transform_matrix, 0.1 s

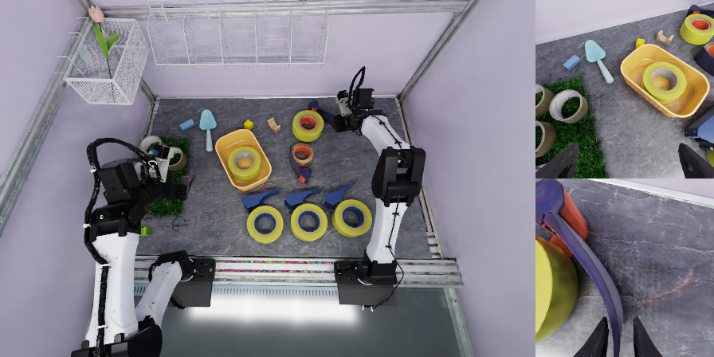R 576 -261 46, 53 18 -83, 28 -96 -3, 22. L 266 287 233, 71 -26 -65, -33 -94 1, 91. Camera 0 0 851, 38 3 -93, 2 -100 -3
right matrix: 0.801 0.279 0.530 0.576 0.218 -0.960 0.177 -0.261 0.558 -0.026 -0.830 0.046; gripper: 0.022
left matrix: 0.619 -0.334 0.711 0.266 -0.211 -0.943 -0.258 0.287 0.757 0.010 -0.654 0.233; gripper: 0.091

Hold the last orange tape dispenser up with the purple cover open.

right matrix: 0.806 0.282 0.521 0.566 0.227 -0.959 0.168 -0.265 0.547 -0.017 -0.837 0.076; gripper: 0.024
left matrix: 0.619 -0.334 0.711 0.266 -0.213 -0.942 -0.258 0.287 0.756 0.008 -0.654 0.233; gripper: 0.092
